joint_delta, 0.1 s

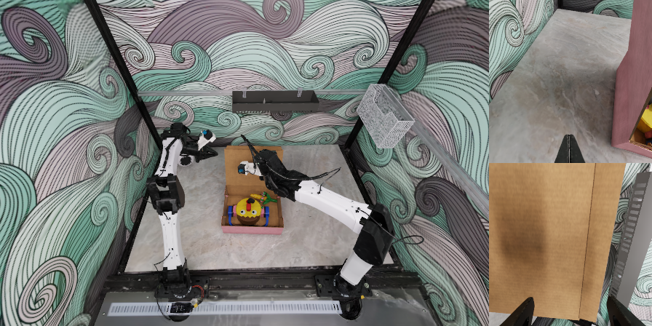R joints 47 99 86 -19 39 -70, 410 -21 282, 91 5 -41, 40 4 91, 65. L joints 5 138 139 -77 59 71, 510 202 207, 19 -84 -50, -97 -25 4, 0. Camera -128 62 890, 65 0 -76, -1 -100 -1

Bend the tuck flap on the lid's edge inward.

R493506502515548505501 L502491488506497498500
